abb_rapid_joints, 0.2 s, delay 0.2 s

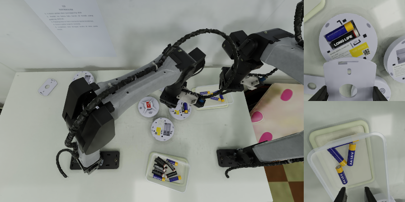R joints 15 100 78 -76 -1 112, 273 -231 101, -13 -1 -99, -98 12 13, 24. L joints -52 117 102 -72 7 67, 232 -18 99, -8 -10 -99, -88 48 2, 59. Camera 43 73 624, 33 -1 -94, -2 -100 0
T_ROB_R: MoveAbsJ [15.0,99.7,78.4,-76.0,-1.5,112.2], vmax, fine, tool0;
T_ROB_R: g_MoveTo 24.2;
T_ROB_L: MoveAbsJ [-51.5,117.2,101.6,-72.4,7.3,66.8], vmax, fine, tool0;
T_ROB_L: g_MoveTo 59.4;

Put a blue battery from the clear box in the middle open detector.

T_ROB_R: MoveAbsJ [13.0,99.9,77.3,-74.1,-1.2,114.5], vmax, fine, tool0;
T_ROB_R: g_MoveTo 24.3;
T_ROB_L: MoveAbsJ [-53.6,119.9,106.4,-73.7,7.0,65.5], vmax, fine, tool0;
T_ROB_L: g_MoveTo 55.2;
